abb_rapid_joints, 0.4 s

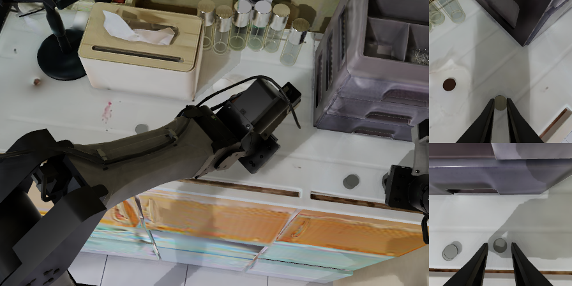R joints -30 76 42 -30 -14 -26, 279 -326 15, 48 1 -88, 0 -100 -2, 40. L joints -43 100 62 -18 0 -2, 322 -69 21, 43 -37 -83, -66 -75 0, 22. Camera 2 12 706, 40 0 -92, 12 -99 6
T_ROB_R: MoveAbsJ [-29.6,75.9,42.0,-30.3,-13.5,-26.0], vmax, fine, tool0;
T_ROB_R: g_MoveTo 40.0;
T_ROB_L: MoveAbsJ [-42.9,99.8,62.4,-17.7,-0.4,-1.7], vmax, fine, tool0;
T_ROB_L: g_MoveTo 22.1;

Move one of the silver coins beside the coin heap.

T_ROB_R: MoveAbsJ [-29.7,76.2,41.0,-28.8,-13.6,-26.1], vmax, fine, tool0;
T_ROB_R: g_MoveTo 15.3;
T_ROB_L: MoveAbsJ [-42.9,100.2,62.6,-18.1,-0.2,-1.8], vmax, fine, tool0;
T_ROB_L: g_MoveTo 39.9;
